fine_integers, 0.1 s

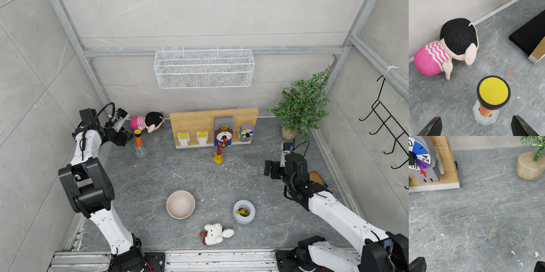R 338 -253 143, 84 0 -55, -4 -100 -5, 94. L 490 402 179, 66 -37 -65, -55 -83 -10, 67. Camera -132 49 879, 65 0 -76, -1 -100 -1
33771,-25347,14334,-27356,868,-14825,9402,48973,40225,17910,25859,-8505,12248,6707

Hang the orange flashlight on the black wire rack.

33772,-25347,14335,-27355,869,-14825,9402,48664,39724,18085,25478,-8624,12085,6622
